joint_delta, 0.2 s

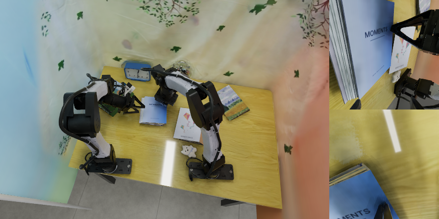R joints 35 116 85 -57 0 58, 320 -8 50, 3 4 -100, -40 -91 -5, 0. L joints 5 95 53 -55 56 7, 257 114 104, 1 -83 -56, 3 -56 83, 53. Camera -199 -29 952, 48 2 -88, 5 -100 0

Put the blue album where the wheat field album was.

R490525487495506495500 L500500500500500500499
